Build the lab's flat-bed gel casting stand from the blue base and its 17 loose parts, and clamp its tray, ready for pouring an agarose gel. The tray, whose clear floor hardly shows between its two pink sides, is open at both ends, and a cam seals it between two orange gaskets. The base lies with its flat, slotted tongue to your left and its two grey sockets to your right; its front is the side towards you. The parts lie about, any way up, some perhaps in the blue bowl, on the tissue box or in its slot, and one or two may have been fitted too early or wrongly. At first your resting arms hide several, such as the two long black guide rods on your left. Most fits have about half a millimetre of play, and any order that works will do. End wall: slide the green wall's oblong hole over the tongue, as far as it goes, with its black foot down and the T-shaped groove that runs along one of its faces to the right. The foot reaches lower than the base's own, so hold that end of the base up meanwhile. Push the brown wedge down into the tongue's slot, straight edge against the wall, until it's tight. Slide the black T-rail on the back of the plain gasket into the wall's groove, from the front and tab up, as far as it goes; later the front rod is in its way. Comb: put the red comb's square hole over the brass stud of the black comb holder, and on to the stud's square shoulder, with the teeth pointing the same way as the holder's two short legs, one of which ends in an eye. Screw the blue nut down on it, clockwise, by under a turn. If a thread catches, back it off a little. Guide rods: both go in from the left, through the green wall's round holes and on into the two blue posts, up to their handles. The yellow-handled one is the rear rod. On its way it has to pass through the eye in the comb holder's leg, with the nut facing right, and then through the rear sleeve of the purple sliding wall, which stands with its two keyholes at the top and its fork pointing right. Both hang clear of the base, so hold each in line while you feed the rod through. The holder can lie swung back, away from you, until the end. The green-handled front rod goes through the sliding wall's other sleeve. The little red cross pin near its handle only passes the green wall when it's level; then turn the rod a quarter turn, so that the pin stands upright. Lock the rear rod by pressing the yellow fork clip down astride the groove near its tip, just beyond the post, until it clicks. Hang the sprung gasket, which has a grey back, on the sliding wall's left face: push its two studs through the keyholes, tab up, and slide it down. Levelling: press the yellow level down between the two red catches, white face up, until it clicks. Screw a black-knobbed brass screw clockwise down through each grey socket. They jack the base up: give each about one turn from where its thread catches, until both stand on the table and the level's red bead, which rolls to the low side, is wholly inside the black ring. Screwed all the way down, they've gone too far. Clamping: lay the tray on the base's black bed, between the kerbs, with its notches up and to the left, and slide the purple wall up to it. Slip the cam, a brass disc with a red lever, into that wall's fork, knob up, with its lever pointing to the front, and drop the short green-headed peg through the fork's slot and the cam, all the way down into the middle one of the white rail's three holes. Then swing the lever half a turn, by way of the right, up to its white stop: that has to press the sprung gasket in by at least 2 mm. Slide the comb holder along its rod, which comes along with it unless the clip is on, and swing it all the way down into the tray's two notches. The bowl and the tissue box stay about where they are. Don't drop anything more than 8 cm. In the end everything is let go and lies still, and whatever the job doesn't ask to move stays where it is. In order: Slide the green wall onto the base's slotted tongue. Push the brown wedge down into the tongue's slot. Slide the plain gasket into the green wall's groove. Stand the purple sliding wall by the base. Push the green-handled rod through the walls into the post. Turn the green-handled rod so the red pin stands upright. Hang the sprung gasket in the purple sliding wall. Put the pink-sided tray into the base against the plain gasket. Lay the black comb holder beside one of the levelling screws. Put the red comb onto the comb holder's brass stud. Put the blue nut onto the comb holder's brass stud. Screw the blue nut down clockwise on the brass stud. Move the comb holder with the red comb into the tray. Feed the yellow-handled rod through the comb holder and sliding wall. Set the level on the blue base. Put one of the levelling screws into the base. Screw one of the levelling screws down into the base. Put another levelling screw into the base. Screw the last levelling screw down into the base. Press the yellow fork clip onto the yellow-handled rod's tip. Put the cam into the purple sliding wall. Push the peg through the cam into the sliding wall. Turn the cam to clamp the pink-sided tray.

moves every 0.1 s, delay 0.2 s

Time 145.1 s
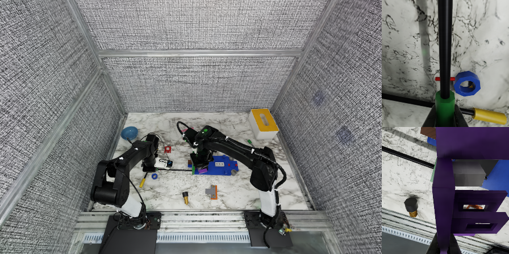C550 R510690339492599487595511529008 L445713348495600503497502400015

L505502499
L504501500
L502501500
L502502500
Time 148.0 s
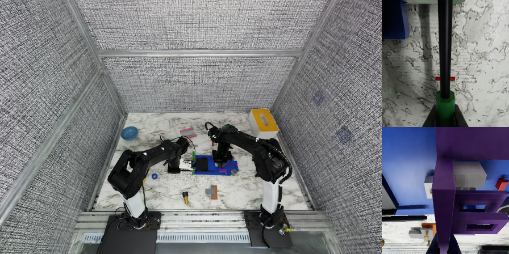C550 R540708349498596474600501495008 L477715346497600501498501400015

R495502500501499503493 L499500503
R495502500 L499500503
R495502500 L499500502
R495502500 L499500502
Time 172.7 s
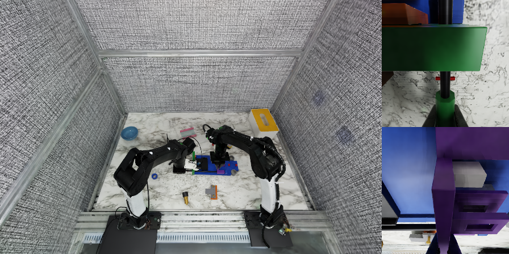C550 R538712349498595469600502498009 L484716346497600501497501400015

R497501501499500501512
R498498501 L495499500
R498497501 L495499500
R498497501 L495499500
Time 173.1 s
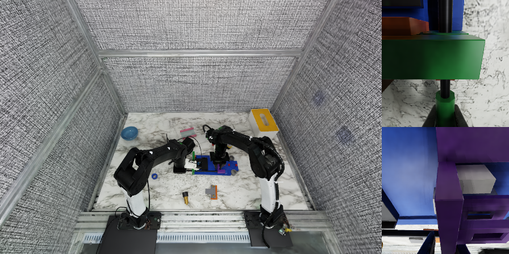C550 R538713349498595468600502498021 L485716346500600500497500400015

R499498500 L495499500
L495499500
L495499500
L495499500
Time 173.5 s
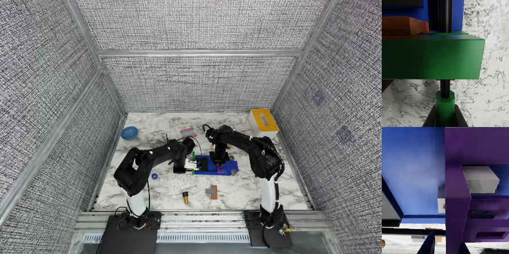C550 R537712349497595469600503498021 L485716346500600500497500400015

R503487500498499499500 L496499501
R506474502497498498500 L497499501
R508468510500494500531 L497499501
R512469516503491502531 L497499500
R526473528511480504516 L498499500
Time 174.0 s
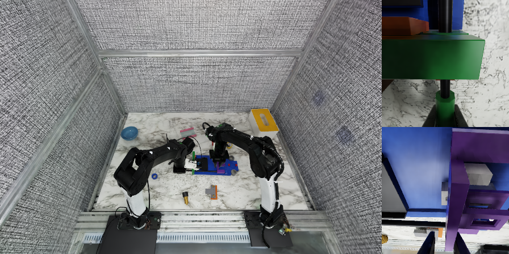C550 R536706352496595469600505500036 L484716346500600500497500400015

R537475540518471506500 L498499500
R551483548526464505500 L498499500
R558487554534459505500 L498499500
R553503542531465502500 L498499500
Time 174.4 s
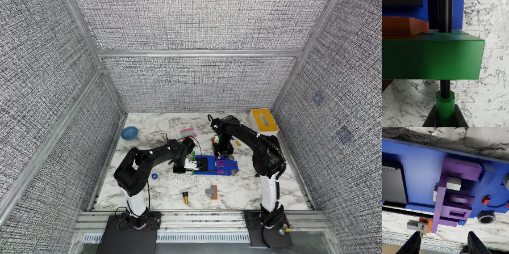C550 R545701362494597478597511520051 L484716346500600500497500400015

R544518532526473499500 L498499500
R524524516515485498500 L498499500
R510521504507494498500
R501507505506498499500
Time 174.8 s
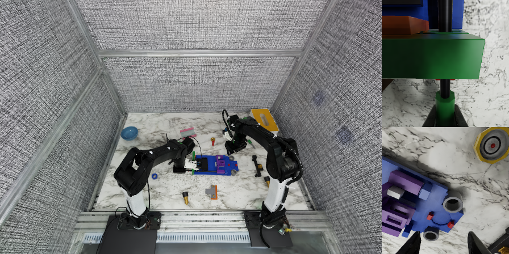C550 R562706368496600495589506545051 L484716347499600500496500400015

R500500505506500500500
R500498505505500500500
R501498503505500500500
R501497503504500499500
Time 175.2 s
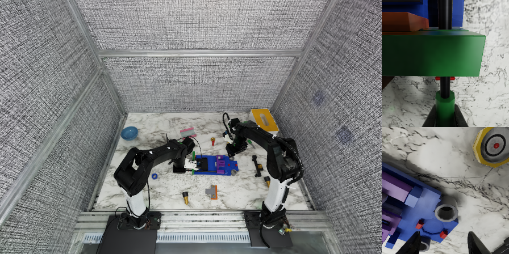C550 R562709369495600497588506547051 L484716347499600500496500400015

R501497503504500499500
R500495503504500499500
R500495502503500500500
R500496501
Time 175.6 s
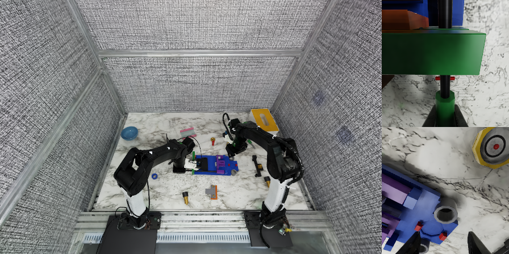C550 R562709369496600499588505547051 L484716347499600500496500400015

hold
hold
hold
hold
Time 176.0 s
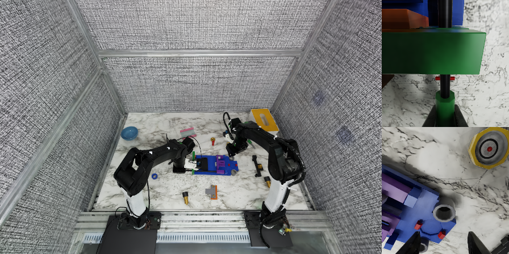C550 R563708369496600500588504547051 L484716347498600500496500400015

R496513502502500500500
R493525505503499500500
R494531504
R496530505
R499525504500501500500
R500520501498501500500
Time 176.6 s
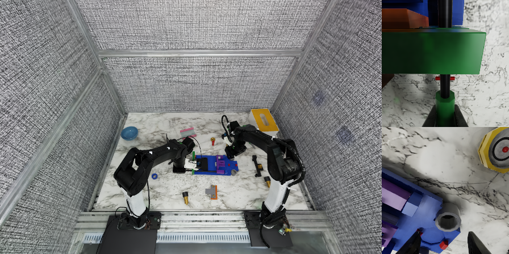C550 R561714369495600502587503549051 L484716347498600500496500400015

R500514501
R500511499497501500500
R501510499497501499500
R501510499497501499500
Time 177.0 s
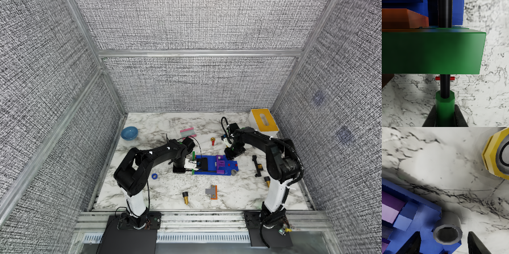C550 R561716369495600503587503549051 L484716347498600500496500400015

R501510499497501499500
R500510499497501499500
R500508499498501500460
R500503501499501500460
R498500501500501501468
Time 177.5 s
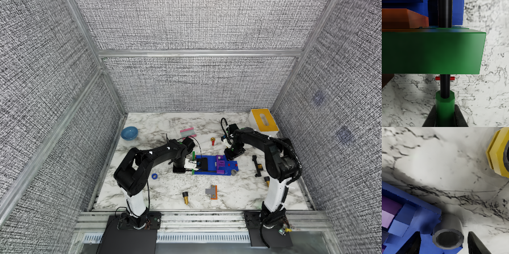C550 R562719369498600501588501548033 L484716347498600501496500400015

R497500500499500502469
R497500500499500502469
R497500500499500502469
R497502500
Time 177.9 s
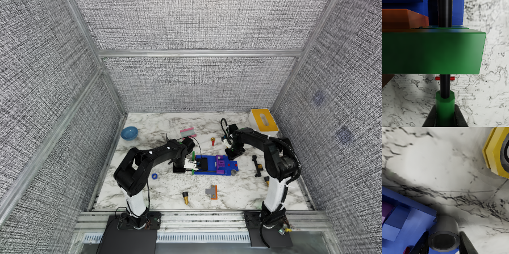C550 R562719369498600501588501548032 L484716347498600501496500400015

R497504501
R497504500 L508500498499499501490
R497504500 L515500497
R497504500 L519500498
R497504500 L522501500
R497504500 L521502500499500500490
R497504500 L519502501
R497504500 L515502501
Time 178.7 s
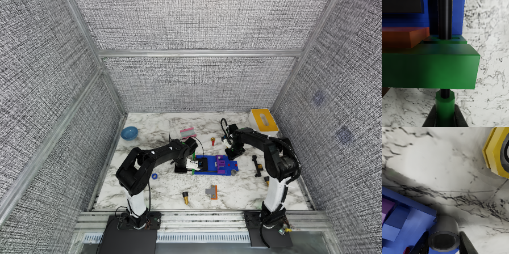C550 R562719369498600501588501548032 L486715346496600501497501400015

R497504500 L513502501
R497504500 L511503501
R497504500 L511503501
R497504500 L509502500
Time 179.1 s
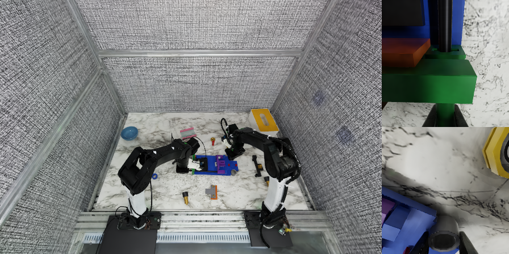C550 R562719369498600501588501548032 L488715346495600501497501400015

R497504500 L506502500
R497504500 L504502500
R497504500 L502502500
R497504500
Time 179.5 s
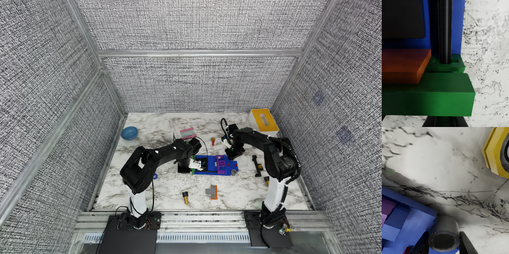C550 R562719369498600501588501548032 L489715346495600500497500400015

R497504500
R497504500
R497504500
R497504500
R497504500
R497504500
R497504500 L500500500
R497504500 L502499499500499501490
R497504500 L503499499
R497504500 L504500500
R497504500 L504499500
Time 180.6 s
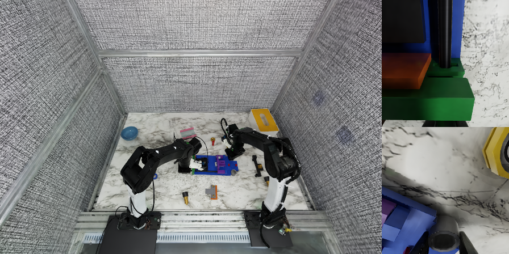C550 R562719369498600501588501548032 L490716346496600500497500400015

R497504500 L503499500
R497504500 L504499500
R497504500 L506500500
R497504500 L507500500
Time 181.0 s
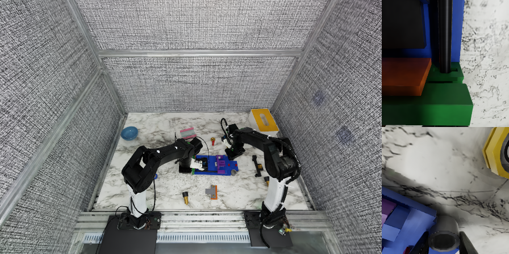C550 R562719369498600501588501548032 L491715346496600499497499400015

R497504500 L509500500501500499490
R497504500 L512500501
R497504500 L515500501502500497490
R497503500 L516500501502500497490
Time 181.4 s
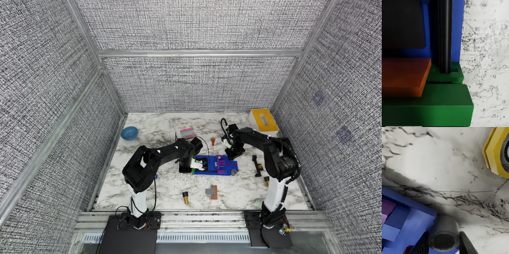C550 R562719369498600501588501548032 L491715346495600499498499400015

R497504500 L518499502503500496490
R497504500 L517499502502500496490
R497504500 L517499502502501496490
R497504500 L517499503502501495490
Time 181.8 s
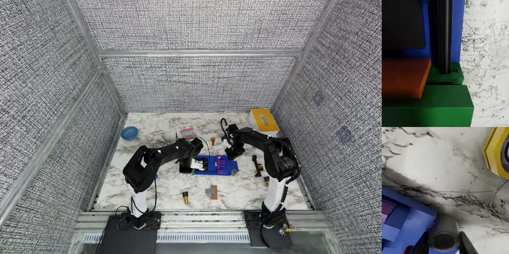C550 R562719369498600500588501548032 L491715346494600499498499400015

R497504500 L517499503503501495490
R497504500 L517499503503501495490
R497504500 L517499503502501495490
R497504500 L517499503502501495490
R497503500 L517499503502501495490
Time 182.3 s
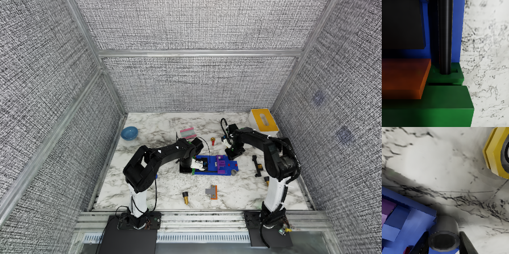C550 R562719369498600500588501548032 L491715346493600499498499400015

R497504500 L517499503502501495490
R497504500 L517499503502501495490
R497504500 L509498503502500496490
R497504500 L507498503501500496490
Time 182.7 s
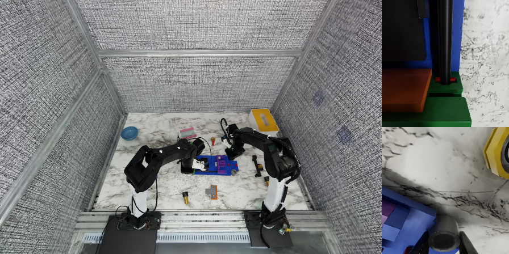C550 R562719369498600500588501548032 L494716346495600500497499400015

R497504499 L507498503501500496490
R497504500 L507498503501500496490
R497504500 L507498503501500496490
R497504500 L507498503501500497490
R497504499 L507498503501500497490
R497504500 L507498503501500497490
R497504499 L507498503501500497490
R497504499 L506498503501500497490
R497504500 L506498503501500497490
R497503500 L506497510514498498490
R497504500 L505496518527497499490
R497504499 L506493520539496498490
R497504500 L507489522546496496490
R497504500 L507487521548496496490
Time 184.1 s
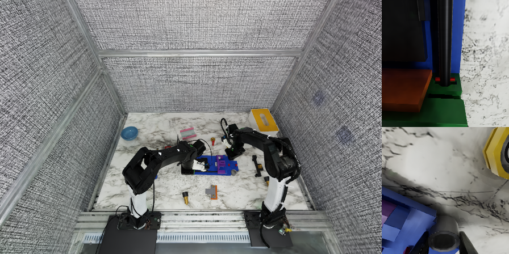C550 R562719369498600500588501548032 L494716346495599513497513401015

R497503500 L506485520547496496490
R497504500 L505485517544496496490
R497504500 L504485513541497496490
R497504499 L502491507530499497490
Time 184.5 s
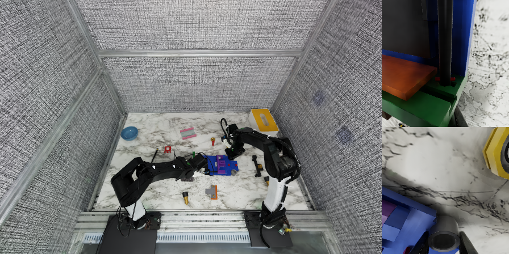C550 R562719369498600500588501548032 L494716347496586550496550413015

R497504499 L500497501520501499490
R497504499 L500497501511501500490
R497504499 L500497501507500500490
R497504499 L500497501505500500490
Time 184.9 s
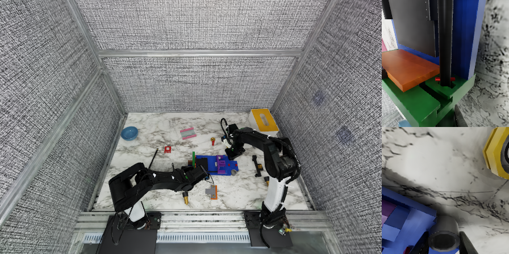C550 R562719369498600500588501548032 L494715347497574568495568426015

R497504499 L500497501504500500490
R497504499 L500497501504500500490
R497504499 L500497501504500500490
R497504499 L500497501504500500490
R497504499 L500497501504500500490
R497504499 L500497501504500500490
R497504499 L500497501504500500490
R497504500 L500497501504500500490
R497504500 L500497501504500500490
R497504499 L500497501504500500490
R497504499 L500497501504500500490
R497504499 L500497501504500500490
R497504500 L500497501504500500490
R497504499 L500497501504500500490
R497504499 L499498501502500500490
R497504499 L498500502500499500490
R497504499 L498500502501499500523
R497504500 L498500502501499500523
R497504499 L497499502501499501519
R497504499 L487501500501498506500
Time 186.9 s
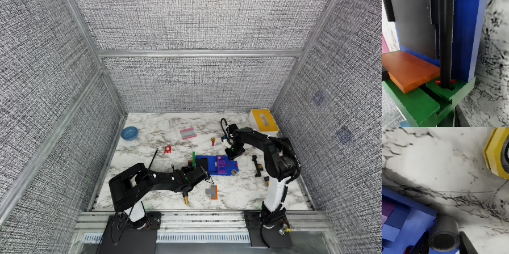C550 R562719369498600500588501548032 L497715347502574568498568426036

R497504499 L487501500501498507500
R497504499 L487502500501498507500
R497504499 L487501500501498507500
R497504499 L489506494490501504500
R497504499 L490510488479504503500
R497504499 L491511486471506500500
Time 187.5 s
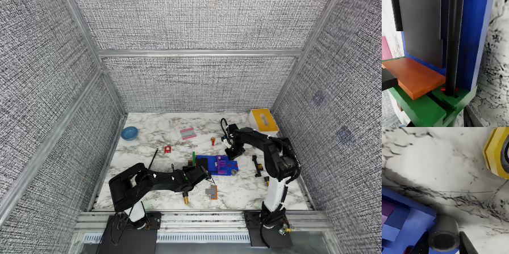C550 R562719369498600500588501548032 L497715347502574567499567426037

R497504499 L492510483467507497500
R497504499 L493508481466508496500
R497504499 L492506479466508495500
R497504499 L491505479466507495500
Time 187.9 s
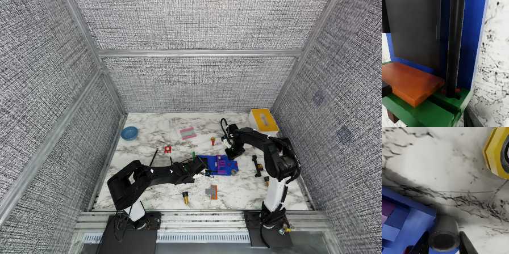C550 R562719369498600500588501548032 L497716348508588546500547412038

R497504499 L489507478466507496500
R497504499 L487511478465507498500
R497504499 L486512477465506499500
R497504499 L485511484473504500500
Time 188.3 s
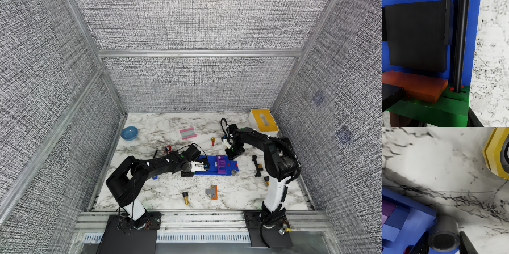C550 R562719369498600500588501548032 L498714348520596521500522402038

R497504499 L484509490480501502500
R497504499 L485508490487501503500
R497504499 L485507489491501504500
R497504499 L485507489493501505500
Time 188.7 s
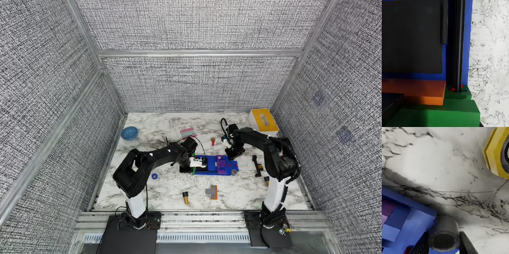C550 R562719369498600500588501548032 L498715348524597502499503400038

R497503500 L485507489494500505500
R497504499 L485506489494500505500
R497504499 L486506489494500505500
R497504499 L487506490495500505462
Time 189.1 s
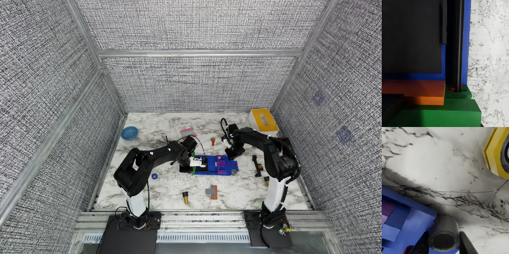C550 R562719369498600500588501548032 L498715348524597502498502400038

R497504499 L490506491496500504462
R497503500 L493505496498500503484
R497504500 L494505499500499503485
R497504500 L494504499500499503485
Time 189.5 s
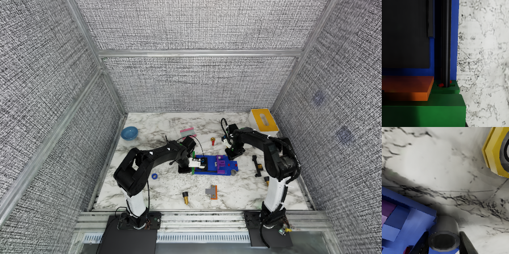C550 R562719369498600500588502547032 L496716346523597498497498400015

R497504500 L495504499
R497503500 L499502506510499501490
R497503500 L503500514521498500490
R497504500 L503496517531497500490
R497503500 L502494520537496500490
R497504500 L502492519538495500490
